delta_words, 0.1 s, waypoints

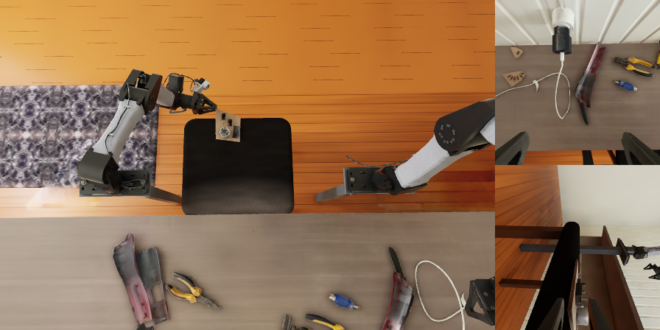R -142 1122 465, 98 6 -20, 6 -100 0, 24. L 446 536 -160, 0 88 -48, -100 0 1, 92. Camera 841, 0 98 19, 100 0 0

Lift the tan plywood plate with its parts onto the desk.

R right 7 down 5 near 10 tipnear 1 cw 1 close 5 L right 0
